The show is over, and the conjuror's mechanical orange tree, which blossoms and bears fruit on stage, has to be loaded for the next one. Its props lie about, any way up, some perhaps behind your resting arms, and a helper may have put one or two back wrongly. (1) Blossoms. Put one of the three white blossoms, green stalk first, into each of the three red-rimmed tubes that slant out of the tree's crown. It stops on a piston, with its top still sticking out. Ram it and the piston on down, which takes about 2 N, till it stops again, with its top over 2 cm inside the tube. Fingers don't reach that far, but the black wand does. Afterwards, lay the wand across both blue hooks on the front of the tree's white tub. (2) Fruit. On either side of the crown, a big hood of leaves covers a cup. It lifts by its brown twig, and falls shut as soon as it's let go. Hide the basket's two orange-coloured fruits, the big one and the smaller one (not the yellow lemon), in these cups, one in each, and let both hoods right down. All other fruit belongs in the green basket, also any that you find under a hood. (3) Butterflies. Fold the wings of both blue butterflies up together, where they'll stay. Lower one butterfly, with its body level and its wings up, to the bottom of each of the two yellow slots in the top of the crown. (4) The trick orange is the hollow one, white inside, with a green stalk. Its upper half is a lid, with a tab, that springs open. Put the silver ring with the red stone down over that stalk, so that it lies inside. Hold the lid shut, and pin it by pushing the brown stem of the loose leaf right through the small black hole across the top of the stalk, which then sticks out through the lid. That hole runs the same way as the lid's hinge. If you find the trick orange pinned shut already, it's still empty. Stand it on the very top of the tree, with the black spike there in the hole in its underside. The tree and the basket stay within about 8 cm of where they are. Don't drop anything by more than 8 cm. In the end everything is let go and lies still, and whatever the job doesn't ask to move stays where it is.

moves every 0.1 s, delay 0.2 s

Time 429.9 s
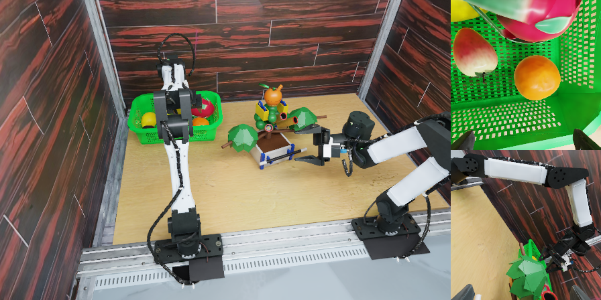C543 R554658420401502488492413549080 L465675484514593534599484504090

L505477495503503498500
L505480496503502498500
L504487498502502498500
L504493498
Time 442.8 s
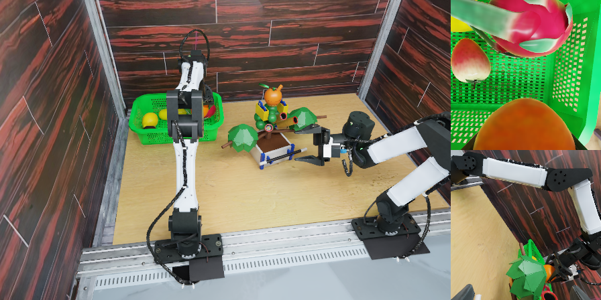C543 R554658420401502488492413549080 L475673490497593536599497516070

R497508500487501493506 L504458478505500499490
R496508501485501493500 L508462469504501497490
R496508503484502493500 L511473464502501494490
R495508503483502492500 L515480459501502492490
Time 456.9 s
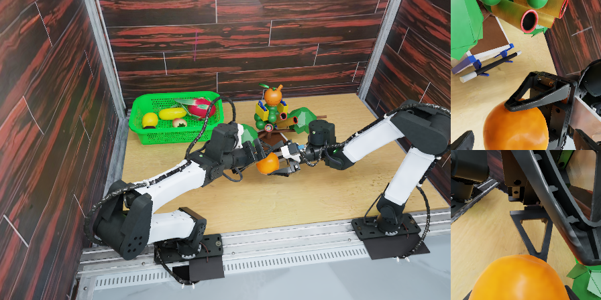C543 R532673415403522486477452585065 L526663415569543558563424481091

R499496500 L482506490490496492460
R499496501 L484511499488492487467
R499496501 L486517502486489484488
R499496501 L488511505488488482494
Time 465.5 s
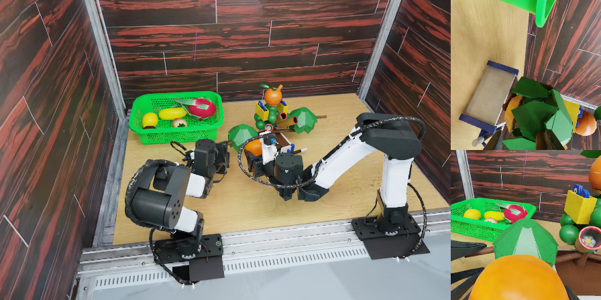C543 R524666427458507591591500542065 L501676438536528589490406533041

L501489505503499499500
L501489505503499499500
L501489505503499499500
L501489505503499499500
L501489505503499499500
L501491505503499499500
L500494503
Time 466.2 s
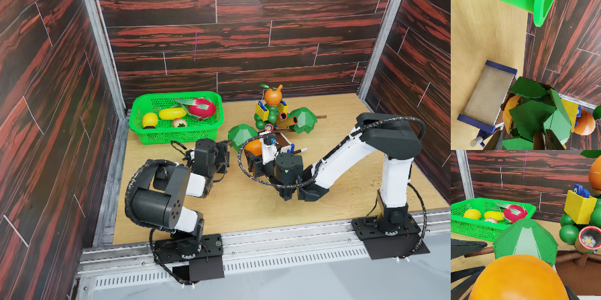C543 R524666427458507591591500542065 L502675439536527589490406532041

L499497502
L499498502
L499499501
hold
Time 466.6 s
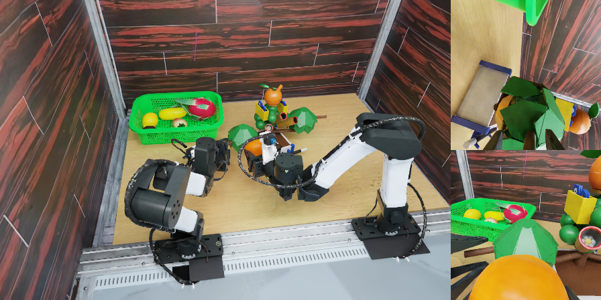C543 R524666427458507591591500542065 L502673439535525590489405530041

hold
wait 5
L500500501499500500472
L500501500499500500472
L500501500499500500485
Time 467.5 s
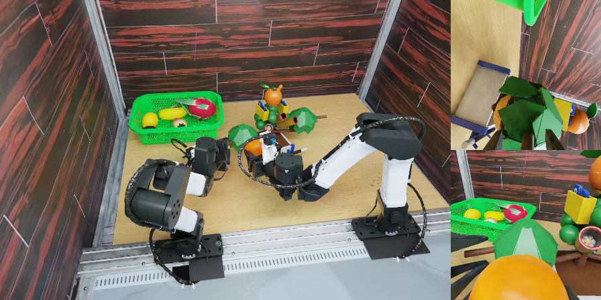C543 R524666427458507591591500542065 L502673439535525590489405530028

L501502500
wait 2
L500494500493500497500
L500486501486500494500
L499480501480501492500
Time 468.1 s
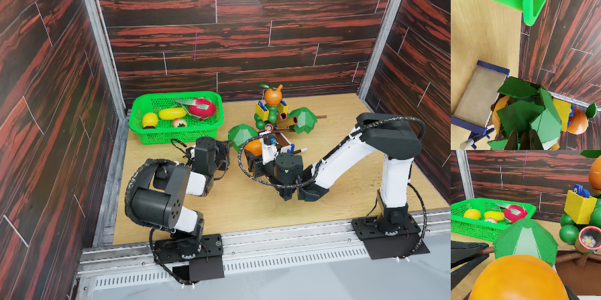C543 R524666427458507591591500542065 L502673440535525590488406531013

L498483500476501491500
L497493500472501491500
L498501498470502491500
L497499500470503490500
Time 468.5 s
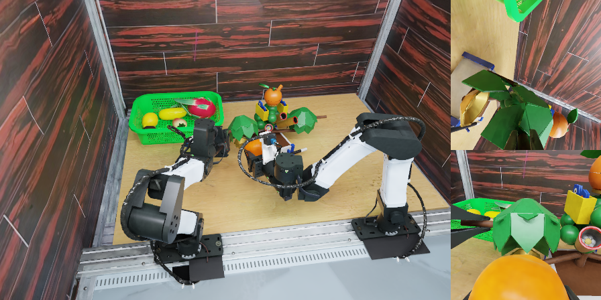C543 R524666427458507591591500542065 L501661443537535586480412544013

L496498502471503489500
L496497504472503489500
L495496506473502489500
L496498504478501490500
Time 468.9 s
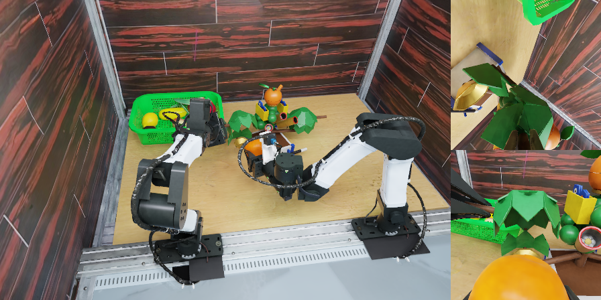C543 R524666427458507591591500542065 L499658447542552574473429565013

L497500501483501492500
L498500500487501494500
L497500501488500494500
L496500502488500494500
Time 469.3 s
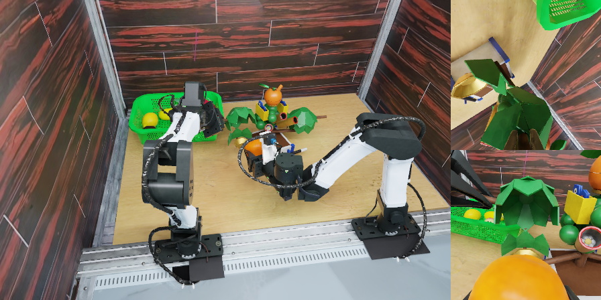C543 R524666427458507591591500542065 L498656450547561564469444577014

L497500500491500495500
L498500498494500497500
L498500498497499498500
L498499498
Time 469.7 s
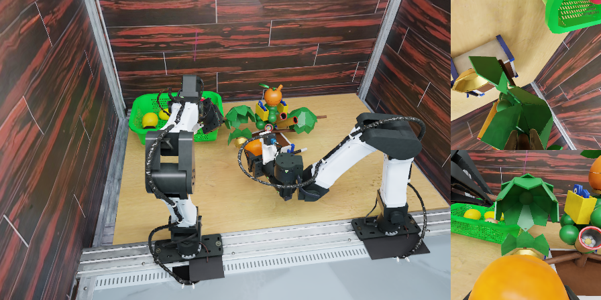C543 R524666427458507591591500542065 L497656451549565558467452581014

L498499498
L498500498
L498500498
L498500498
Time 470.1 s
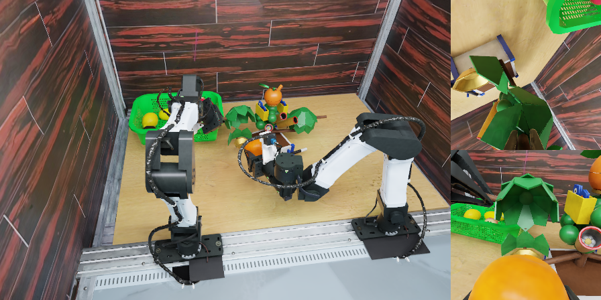C543 R523666427458507591591500542065 L497656451549565558466453581014

L498499498
L498500498
L498500498
L498500499
L498500498
L498499498
R496502509 L498499498
R493504518 L498500499
R490506527 L498499498
R490507532 L498500498
R491506531 L498500498
R490505528 L498500499
R491503526 L498500498
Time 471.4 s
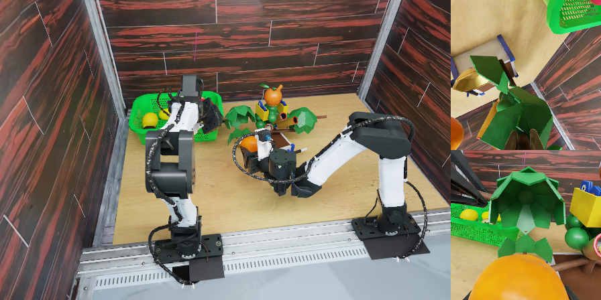C543 R520669435459508591591500541065 L497656451549565558466453581014

R492502525 L498500498
R493502524 L498499499
R494502522502499500490 L498500499
R496501518 L498500498
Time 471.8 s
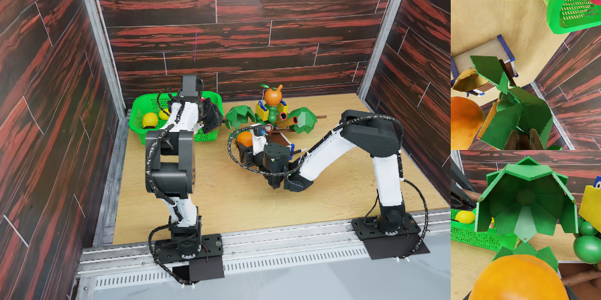C543 R517670443459508591591501541065 L497656451549565558466453581014

R497502515 L498499498
R498501513 L498500498
R498501512 L498499499
R499501511 L498499499
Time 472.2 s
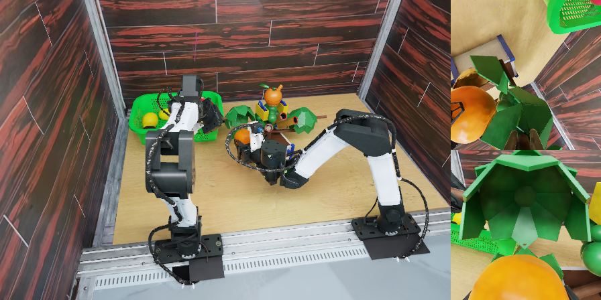C543 R515672447458507590591501542065 L497656451549565558466453581014

R500503510 L498500498
R500505510 L498500498
R500507510 L498500499
R501506508 L498500498
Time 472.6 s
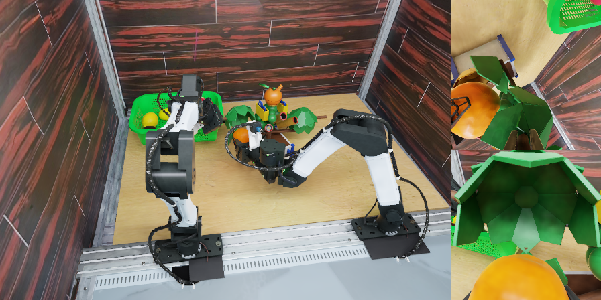C543 R515672448458506590591502542065 L497656451549565558466453581014

R502505506500501497490 L498499499
R502505505500500497490 L498500498
R502505505500500497490 L498500498
R502504505500500497490 L498500499
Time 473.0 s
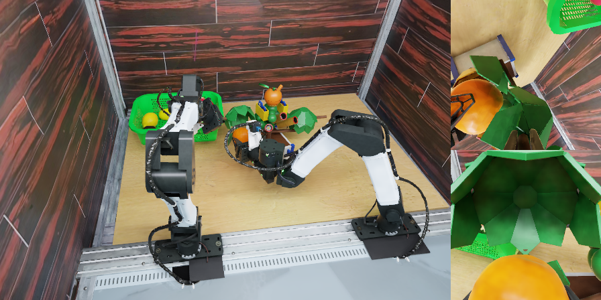C543 R514673449458505590591503542065 L497656451549565558466453581014

R502505505500500496490 L498500498
R502504505500501496490 L498500498
R502505505500501496490 L498499498
R502504505500501497490 L498499499
R502505505500501497490 L498500499
R502505505500501496490 L498500498
R502504505500501497490 L498499498
R502504505500501497490 L498499498
R502504505500501497490 L498500499
R502504505500501497490 L498500499
R502505505500501496490 L498499498
R502505504500501496490 L498500498
R502504503500500497490 L498499499
R502503502 L498499498
R502503502 L498499499
R502503502 L498500498
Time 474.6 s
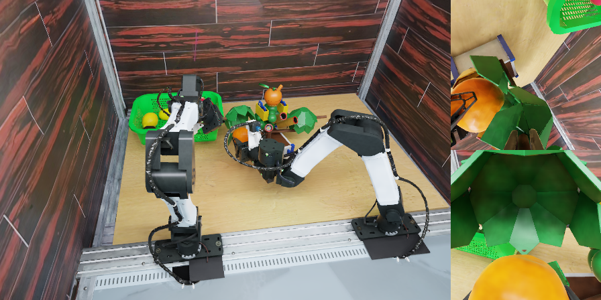C543 R514673450458506591591502542065 L497656451549565558466453581014

R502503502 L498500498
R502503502 L498500498
R502503501 L498500498
R502502501 L498500498
R501502500 L498499499
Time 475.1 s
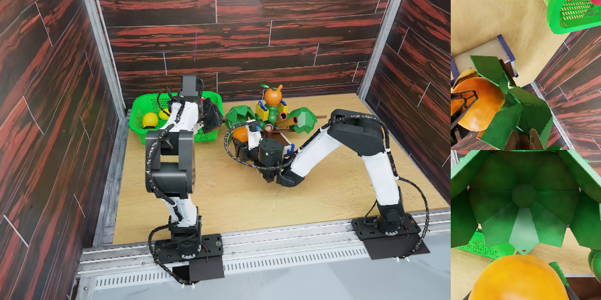C543 R514673450458506590591501542065 L497656451550565558466453582014

R501502500
R501502500
R501501500
R501502500
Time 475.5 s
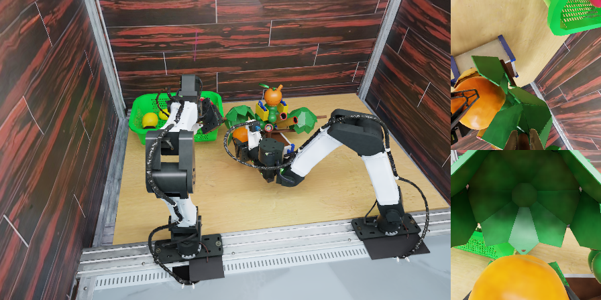C543 R514673450458506590591501542065 L497656451550565558466454582014

R501502500
R501502500
R501502500
R501502500
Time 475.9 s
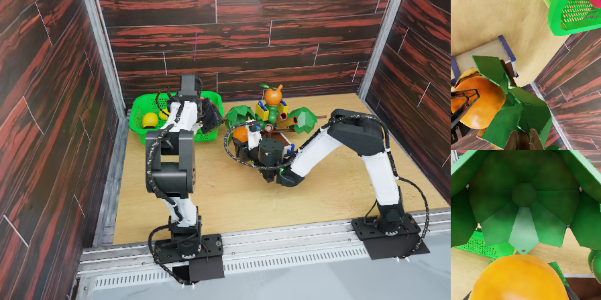C543 R514673451458506590591501542065 L497656451550565557465454582013

R501502501
R500504503
R500503502500500499516
R500503502500500499516
R499502500500500500512
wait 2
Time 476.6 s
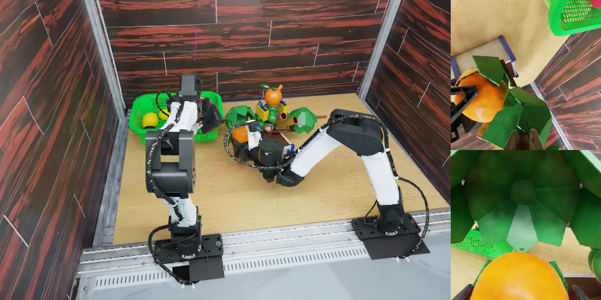C543 R515674451458507591591500542079 L497656451550565557465454582013

hold
R504497491
R508496481
R512495473
R514488466
R515475461501501505500
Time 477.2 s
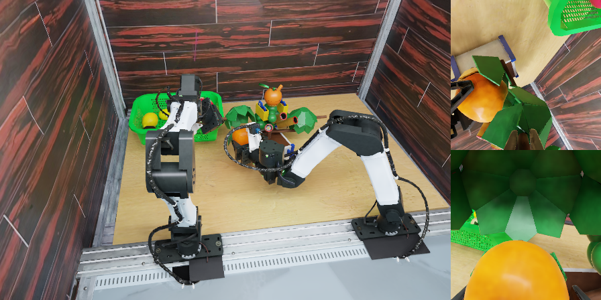C543 R516679448458510590590496543080 L497656451550565557465454582013

R517469459502502507500
R515471467501503507500
R517476467501504506500
R519480466500504505500
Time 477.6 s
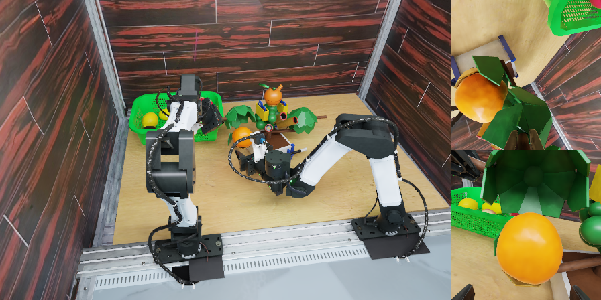C543 R519675435455509589589496545080 L497656451550565557465454582013

R518483470500504504500
R514485481500504505500
R511489494500504504500
R510493499499504503500 L503502494507500503500
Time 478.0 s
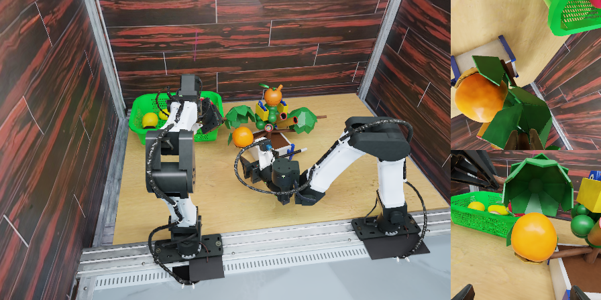C543 R521671426456508589589497545080 L497656451550565557465454582013

R508492499499502503500 L506505487513500506500
R507492498499502504500 L508509482519500509500
R506492498499502504500 L508512480522499510500
R506492498499502504500 L505515485523499511500
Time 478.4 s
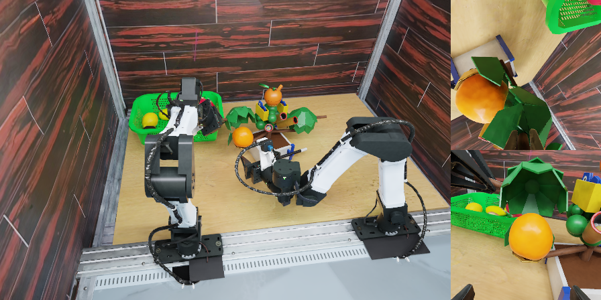C543 R522672426457508590590497543080 L498657448548561563467446578013

R506492498499501503500 L503517489524498512500
R506492498500501503500 L501517493525497513500
R506492498500501503500 L501516495526497513500
R506492498500501503500 L499514498526497513500
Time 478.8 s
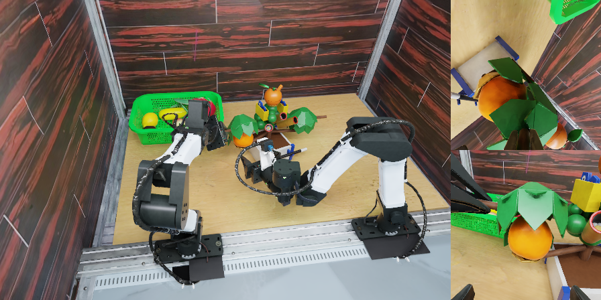C543 R523672426458508590590497543080 L501663441544552573473429566013

R505491498500501504500 L497512500526497512500
R505491498500501504500 L497511501524497511500
R505491498500501504500 L496511501522497511500
R505491498500501503500 L496512502521497510500
